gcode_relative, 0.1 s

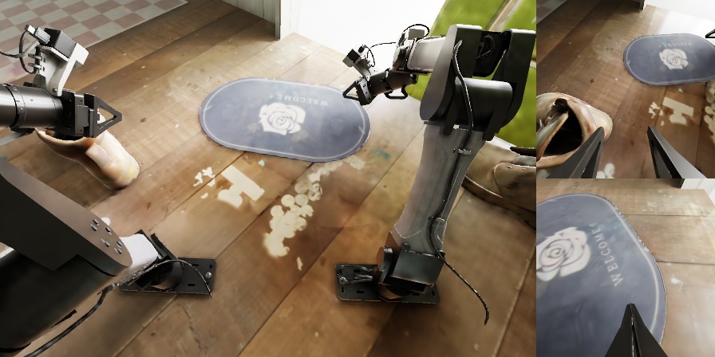R 532 -209 53, 43 60 -68, 80 -60 -2, 0. L 244 333 238, 67 -20 -71, -28 -96 1, 58. Camera -81 -4 546, 52 5 -85, 4 -100 -3

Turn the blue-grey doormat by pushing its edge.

T1 G91 G1 X3.9 Y-8.9 Z-0.4 A0.1 B0.3 C-0.9 S0.0
T2 G91 G1 X0.0 Y0.0 Z0.0 A0.0 B0.0 C0.0 S58.4
